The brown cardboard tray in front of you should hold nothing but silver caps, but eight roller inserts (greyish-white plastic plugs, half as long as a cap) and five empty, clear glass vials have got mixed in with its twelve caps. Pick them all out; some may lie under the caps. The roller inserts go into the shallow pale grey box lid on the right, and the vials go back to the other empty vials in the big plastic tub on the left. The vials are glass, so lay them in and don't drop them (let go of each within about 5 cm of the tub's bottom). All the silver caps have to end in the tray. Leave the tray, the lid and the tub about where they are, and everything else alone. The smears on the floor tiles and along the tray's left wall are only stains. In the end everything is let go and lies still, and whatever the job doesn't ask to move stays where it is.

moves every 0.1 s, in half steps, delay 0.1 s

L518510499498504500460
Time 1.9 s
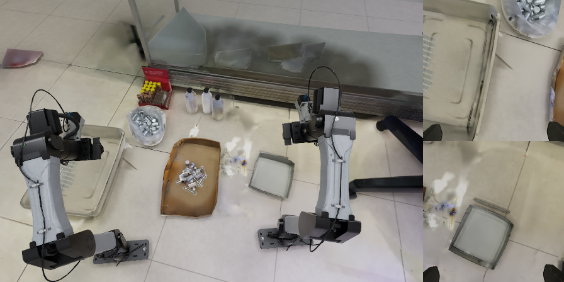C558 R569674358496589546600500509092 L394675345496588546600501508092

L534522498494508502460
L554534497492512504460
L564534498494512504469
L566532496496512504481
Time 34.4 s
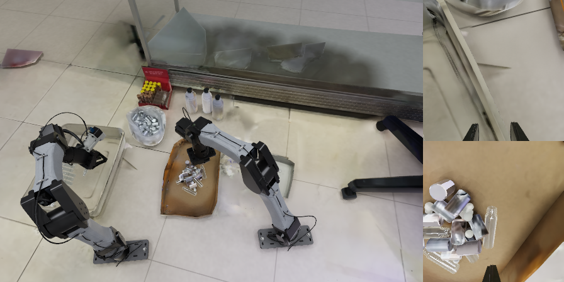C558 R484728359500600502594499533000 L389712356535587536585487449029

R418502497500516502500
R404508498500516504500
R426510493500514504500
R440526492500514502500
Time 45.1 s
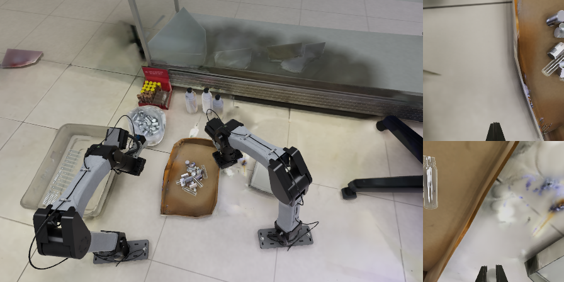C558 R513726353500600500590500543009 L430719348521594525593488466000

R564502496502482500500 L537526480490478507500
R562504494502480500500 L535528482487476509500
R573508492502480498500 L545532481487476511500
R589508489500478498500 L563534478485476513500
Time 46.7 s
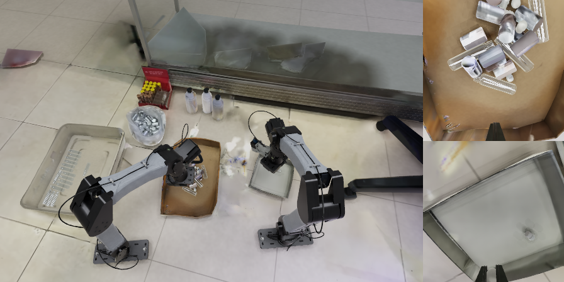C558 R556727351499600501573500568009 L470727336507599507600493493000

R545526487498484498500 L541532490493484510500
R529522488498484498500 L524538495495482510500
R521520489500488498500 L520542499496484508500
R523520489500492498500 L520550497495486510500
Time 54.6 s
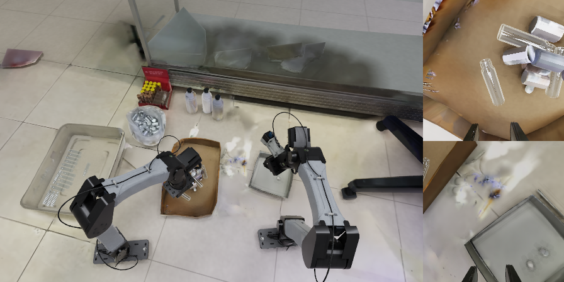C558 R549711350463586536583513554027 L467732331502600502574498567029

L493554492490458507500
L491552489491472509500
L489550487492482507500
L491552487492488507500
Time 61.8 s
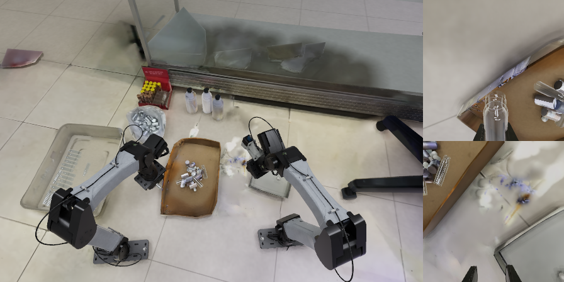C558 R533713346467589530583512555027 L440724335499600499567502575016

R436530490485520489500 L422482503500532500500
R460522498489520491500 L448488503500528500500
R460520500491522489500 L448492503500532500500
R450520497489520487500 L438494504500532500500
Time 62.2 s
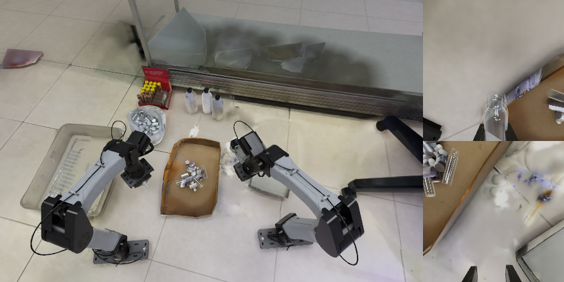C558 R523717343472593525585512551027 L429721335499600499574502567016

R434526492487518487500 L422490505500534500500
R460524496491518489500 L446494503500530500500
R460524494489518487500 L446498503500532500500
R450524493489518487500 L438498504500534500500
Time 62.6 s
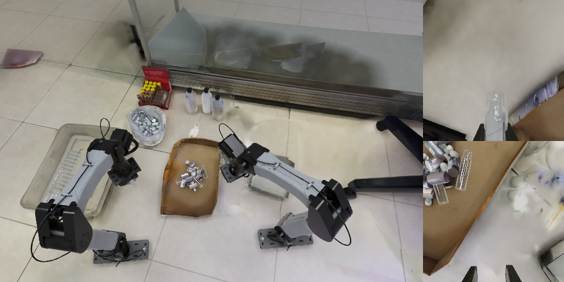C558 R512719342478595521588510547027 L418720336499600499581502559016

R434528490487516485500 L422498505500534500500
R461526490489516487500 L446498505502530500500
R460526492491516487492 L445498509502532500500
R450526491491516487492 L435498510502534500500
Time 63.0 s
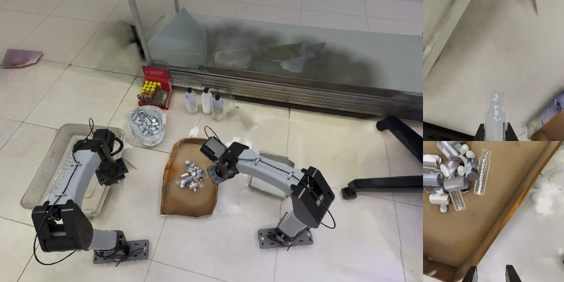C558 R502722340482597516589509544027 L407719336499600498586502551016

R435530488487514485500 L419498515502536500500
R459528489489514485500 L443498517502532500500
R460532492491514487500 L443496523502532500500
R452536491491514487500 L432496524504534500500
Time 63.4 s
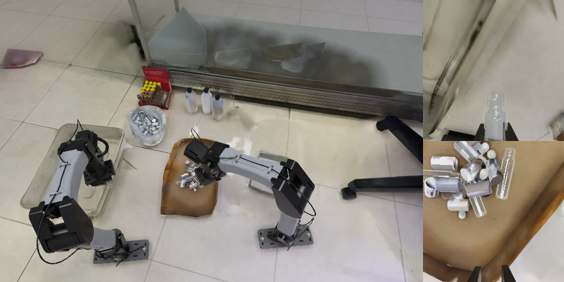C558 R491724338488599511592507539019 L396720335499600498592501539016

R439546488487514485500 L416496525504534502500
R463542490489512485500 L441498520502530502500
R475548490489512487500 L439498522502532500500
R479554491489510487500 L426496524502532500500
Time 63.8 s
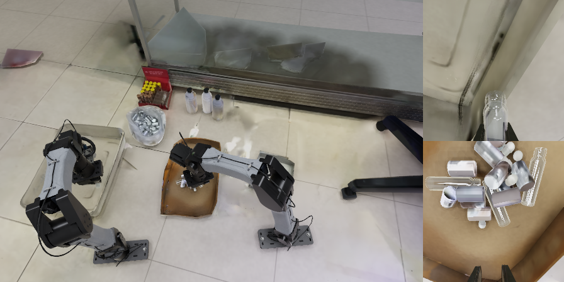C558 R482728337492599507593505536019 L386720335499600498596501529016

R473566490487510487500 L410498525502532500500
R485558487489508487500 L439498522504528500500
R497546490493506490500 L439504520502530500500
R500534494496504494500 L429506522504532502500
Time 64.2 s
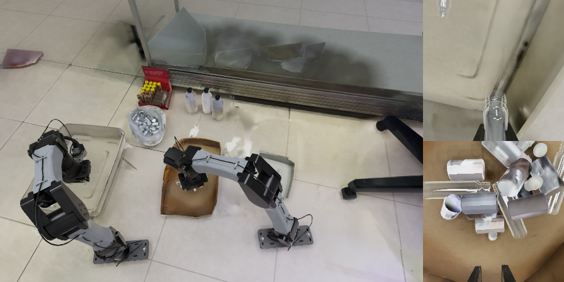C558 R478736336497600502595502532019 L373719337499600499599501516016

R500536498496504496500 L414510523502532502500
R502536498496504494500 L437510518502526500500
R508538495495502492500 L443512521502526500500
R510534495495502492500 L447516521504524502500
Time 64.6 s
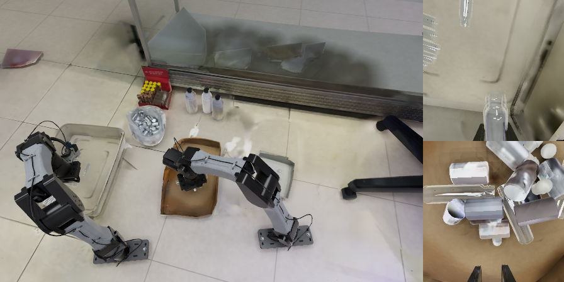C558 R476737336496600503595503531019 L364721337500600498600500506016

R510532495496502494500 L447518523504522502500
R510532495496502494500 L455518521504518502500
R514532493496502492500 L459514521504516502500
R519534491495502490500 L465510522504512502500
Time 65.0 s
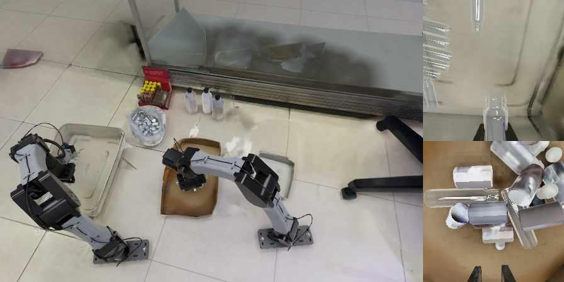C558 R475738336495600503595504531019 L357723337500600498600500496016

R519534491495502490500 L467510522504510502500
R519536491495502490500 L469512522504508502500
R519538491495502490500 L471514520504508502500
R519538491495502490500 L471514520504508502500
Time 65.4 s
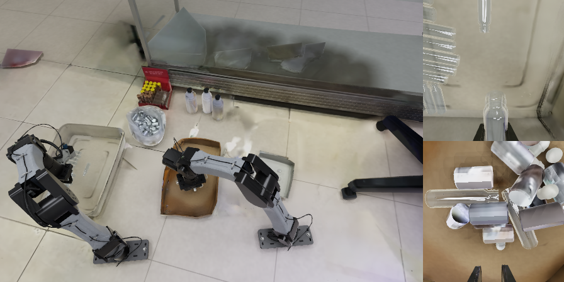C558 R475738336495600503595504531019 L354724337500600498600500491016

R521540489495502488500 L473512520504508502500
R521538489495502488500 L475508520504506502500
R521538489495502488500 L481506519
R521536489495502490500 L483504519
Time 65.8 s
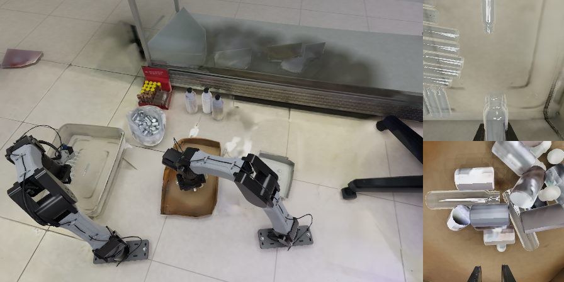C558 R475738336495600503595504531019 L352726337500600498599499488016

R521536489495502490500 L485506519
R519530491495500490500 L485506519
R512518495496500494500 L485506519
R506508498 L489504513
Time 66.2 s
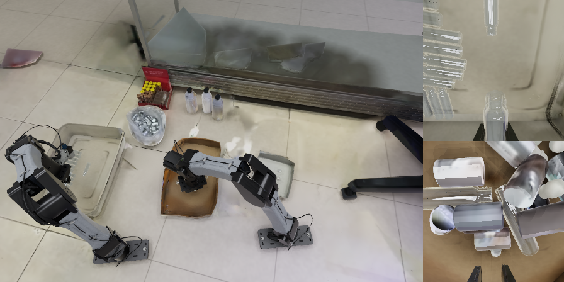C558 R477742335499600501595501530019 L351726338500600499599500488016

R504502498 L494502508
L498500506
hold
hold
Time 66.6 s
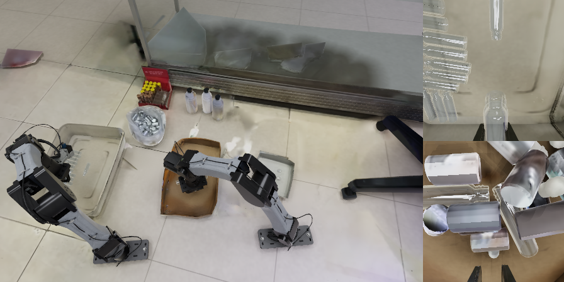C558 R477743335499600501595500530019 L350726340499600499599501487016

hold
R506502502500496500500 L500516502
R510506505500492498500 L500530502
R508508504500492500500 L506558496
R502508506502492500500 L515586487494500494500
R500506506 L521580481493500492500
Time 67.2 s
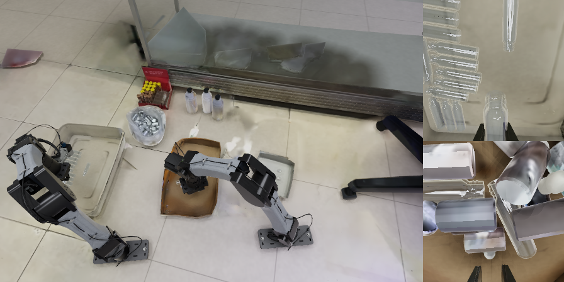C558 R479744334501600500595499532019 L347730342495600503599505488016

R498508508 L523578479491500489500
R498512508 L519576481494500494500
R500518508 L519570483494500494500
R500518508 L523558477493500492500
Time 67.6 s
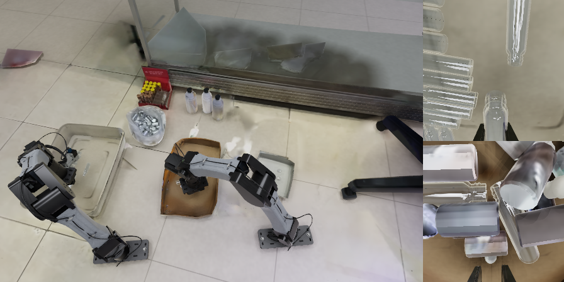C558 R478745335500600500594500533019 L347742342496600503599505488016

R497514510502498502500 L521536481493500492500
R497512510 L519522483494500494500
R500508508 L519516483494500494500
R500504506 L519514483494500494500
